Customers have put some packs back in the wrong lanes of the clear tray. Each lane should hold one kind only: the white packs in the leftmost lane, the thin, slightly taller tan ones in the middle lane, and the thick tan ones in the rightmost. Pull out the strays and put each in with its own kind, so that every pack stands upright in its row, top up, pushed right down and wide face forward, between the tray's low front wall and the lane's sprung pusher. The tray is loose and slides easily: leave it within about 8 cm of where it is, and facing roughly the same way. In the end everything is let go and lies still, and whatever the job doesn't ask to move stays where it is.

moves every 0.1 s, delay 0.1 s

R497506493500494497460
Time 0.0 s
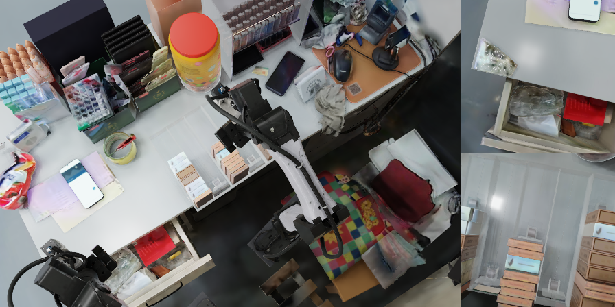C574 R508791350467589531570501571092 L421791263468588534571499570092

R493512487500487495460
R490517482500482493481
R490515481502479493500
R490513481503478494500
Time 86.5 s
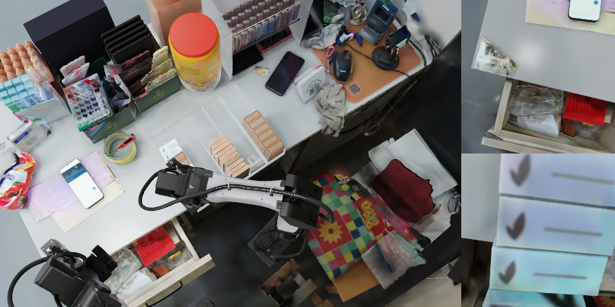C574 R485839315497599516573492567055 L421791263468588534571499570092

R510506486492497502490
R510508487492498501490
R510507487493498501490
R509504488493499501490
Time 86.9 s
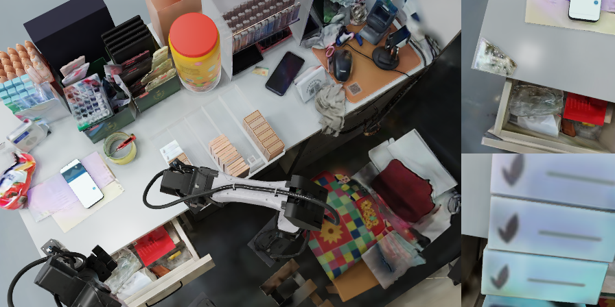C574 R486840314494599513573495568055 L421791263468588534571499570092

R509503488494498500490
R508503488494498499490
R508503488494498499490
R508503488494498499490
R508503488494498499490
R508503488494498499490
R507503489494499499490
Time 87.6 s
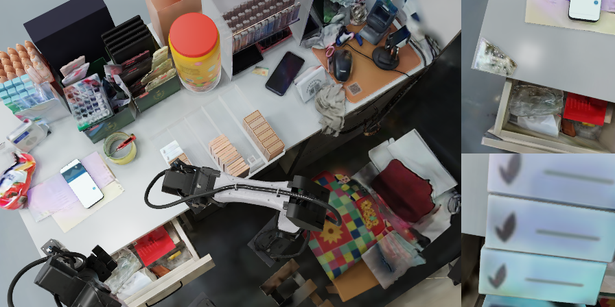C574 R487840314493599513573496568055 L421791263468588534571499570092

R505503491495499500490
R503503493496499500490
R503503494496499499490
R503503495497500499490
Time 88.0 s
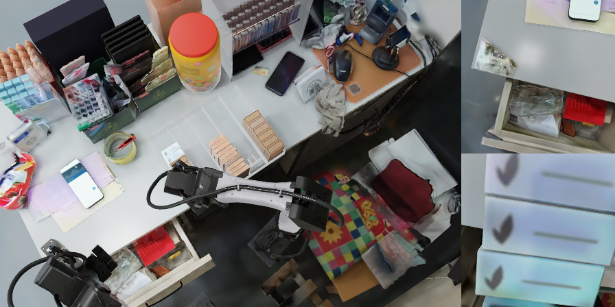C574 R488840313493599511572497569055 L421791263468588534571499570092

R503503494497499499490
R503503494497499499490
R503503494497500499490
R503503494497500499490
R503503495497500499490
R503503494497499499490
R503502495497500499490
R503503494497500499490
R502502495497499499490
R502503495497500499490
R502502494497500499490
R502502494497499499490
R502502495497499499490
R502502495497499499517
R502502495497499499517
R502502495497499499514
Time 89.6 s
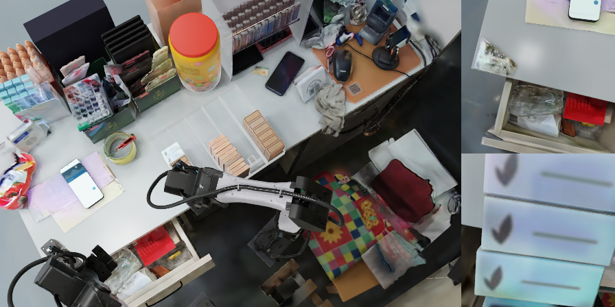C574 R488841313493599511572497569064 L421791263468588534571499570092

R500501496
R500501496
R500501496
R498491500500501501500
R497482504502501502500
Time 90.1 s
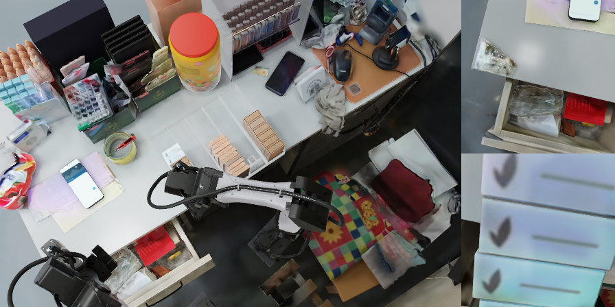C574 R489841312495599510572497570071 L421791263468588534571499570092

R493467506501501502500
R486454509501502504500
R475462520499504504500
R469478529497506502500
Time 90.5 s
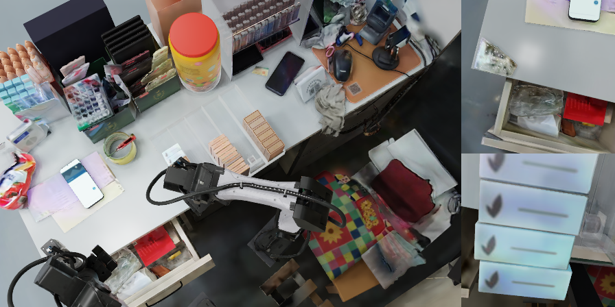C574 R490832314497600509573496568071 L421791263468588534571499570092

R474493524496504500500
R474497523495504500500
R471494526494504500500
R471495526495505501500
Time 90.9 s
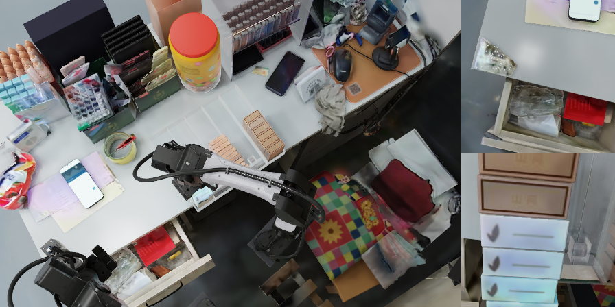C574 R483829323500600507577496563071 L421791263468588534571499570092

R471500526495505501512
R470502527494505501512
R475502521495504501506
R483513511496502501500
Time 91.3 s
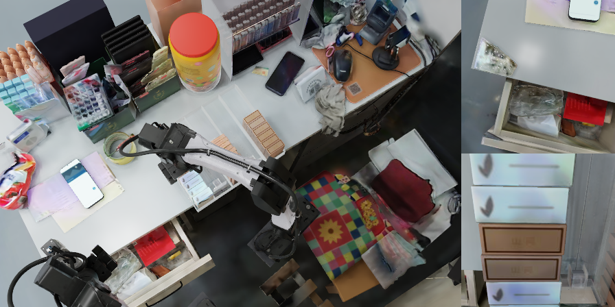C574 R476830333503600503581496558082 L421791263468588534571499570092

R488519502497501502500
R491523500
R497527498497501499500
R498522498497500499500
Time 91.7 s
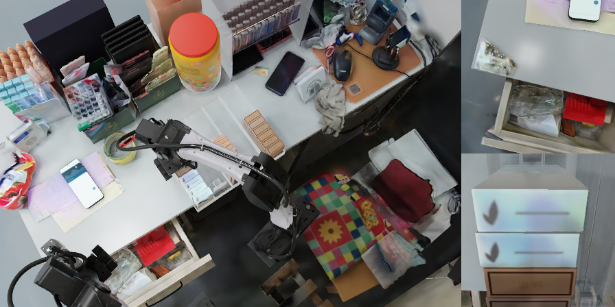C574 R473835335501600502582498557082 L421791263468588534571499570092

R498519498497500499500
R498517498
R498517498497501499500
R498515498497501499500
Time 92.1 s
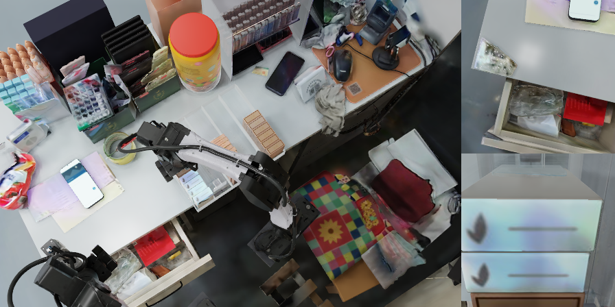C574 R473839335502600502582498558082 L421791263468588534571499570092

R497515498
R497515499
R497511498498501500500
R496506498
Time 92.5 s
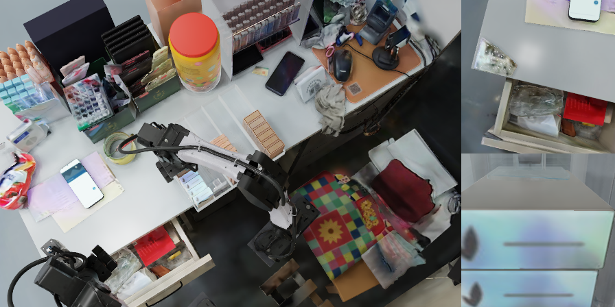C574 R473842335502600502582498558082 L421791263468588534571499570092

R496504498
R496504499
R496504499
R495504499
R496504498
R496504499
R496504499
R495504498
R496504498
R496504499
R496504499
R496504498
R496504499
R496504499
R496504498
R496503498
R495504499
R495504499
R496504499
R495504498
R496504498
R496504499
R495503499
R496504499
R496504498
R492503497498501501500
R488502496498501502500
R488502496498501502460
R489502498498501502460
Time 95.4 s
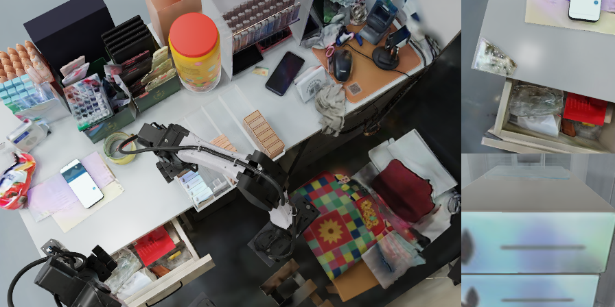C574 R473842335502600501582498558072 L421791263468588534571499570092

R490501498498501502460
R490502498498501501460
R490502499498501501460
R490502499499501501460
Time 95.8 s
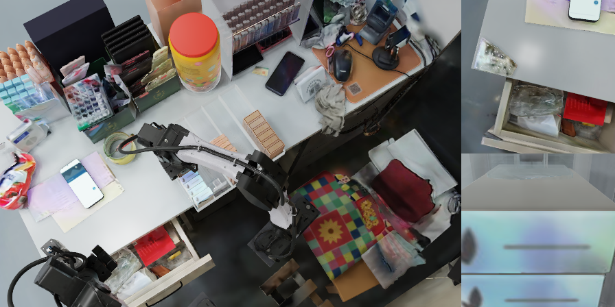C574 R473842335502600501582498557055 L421791263468588534571499570092

R490502499
R490502499
R491495501499501500490
R492489503500501499490
R492478505
R491468506
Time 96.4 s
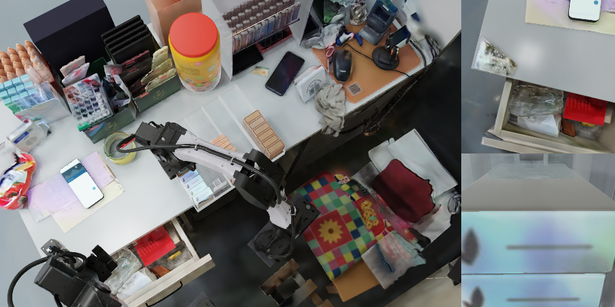C574 R473841335504600499582497557055 L421791263468588534571499570092

R491470505502501503490
R491478505502500503490
R493488503502500503490
R494492502501501503490
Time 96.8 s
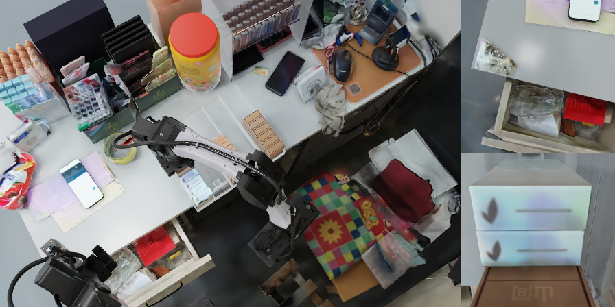C574 R473834335505600499582496557055 L421791263468588534571499570092

R494494502501501503490
R494494502501501503490
R493494502501500503490
R493494502501500503490
R493494502501500503490
R493494502501500503490
R493494502501501503490
R494495502501501503490
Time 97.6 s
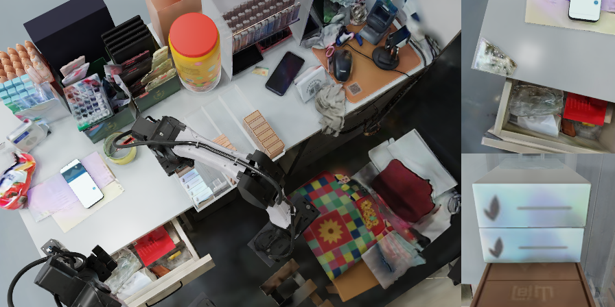C574 R473833335505600499582497557055 L421791263468588534571499570092

R494495502501500503490
R494495502501500503490
R494495502501500503490
R494495502501500503490
R494495502501501503490
R494495502501500503490
R494495502501500503490
R494495502501500503490
R494495502501501503490
R494495502501501503490
R495496502501500503490
R495496502
R495496502
R495496502
R495496502
R495496502
R495496502
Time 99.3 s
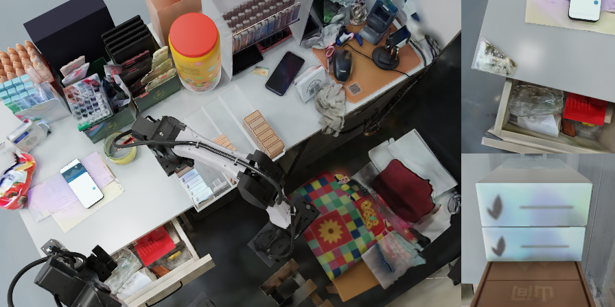C574 R472833335504600499582497557055 L421791263468588534571499570092

R496497501
R498498501
R499498501
R499498501
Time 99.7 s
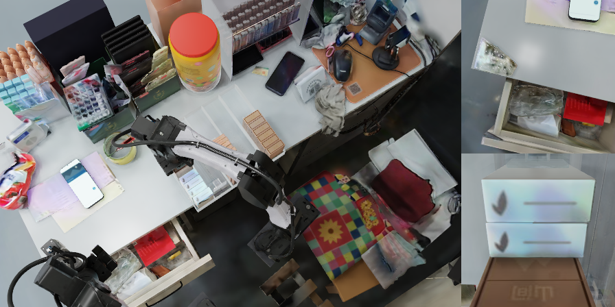C574 R471832335503600499582498557055 L421791263468588534571499570092

R507498502503501497490
R515497504506501494490
R527496513505501496490
R537496522503501498490
R542496524501500500490
R537495521
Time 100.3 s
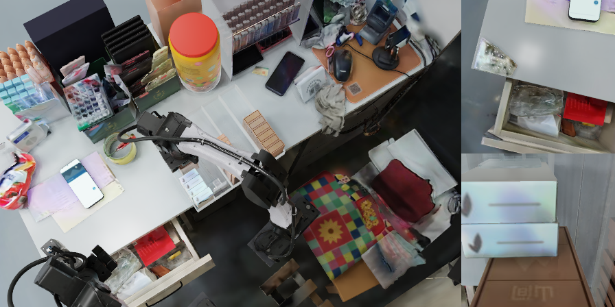C574 R477832339504600500583497556055 L421791263468588534571499570092

R531495514500497500490
R521489507
R514482503
R509464498503498501490
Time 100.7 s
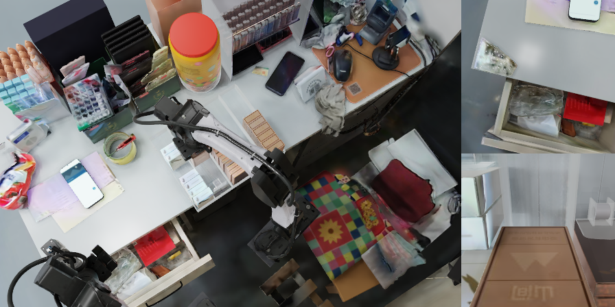C574 R484829345502600500583498556055 L421791263468588534571499570092

R506449497507499504490
R518457490509499504490
R529468484510500505490
R541484478508500502490
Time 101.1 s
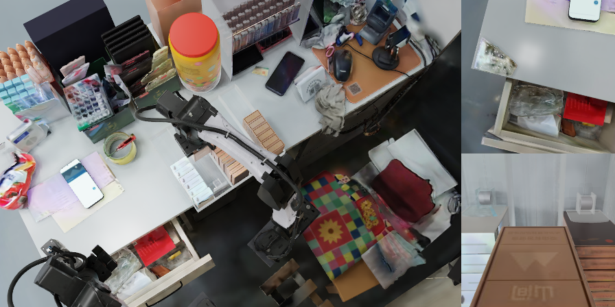C574 R486816344497600506583499556055 L421791263468588534571499570092

R546498476505500499490
R539506482502500497490
R539509482502500497490
R542510481502500498490
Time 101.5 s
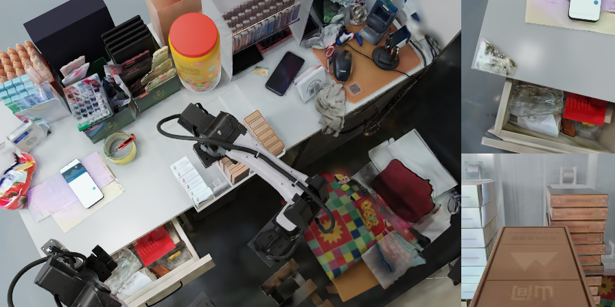C574 R497812337492599512583499556055 L421791263468588534571499570092

R539508482502500497490
R539506482502499498490
R541509481501499497490
R540511481500499496490
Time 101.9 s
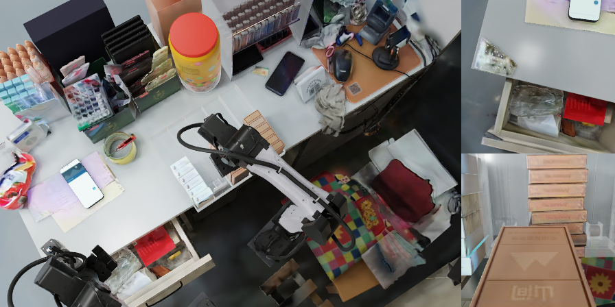C574 R509812332490598516583500556055 L421791263468588534571499570092

R541510479501499497490
R542511477500499497490
R538511480500499497490
R533511481499498497490
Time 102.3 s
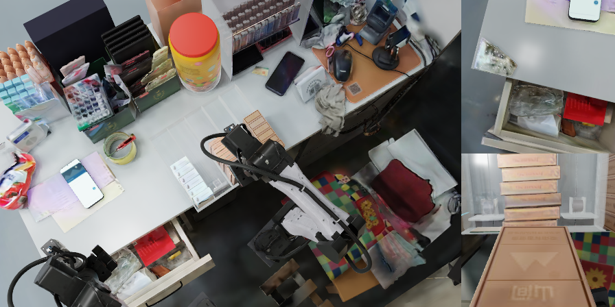C574 R519812327488597520584499555055 L421791263468588534571499570092

R531513481498498497490
R530518485498498493490
R528521490498499490490
R530528501496499485490
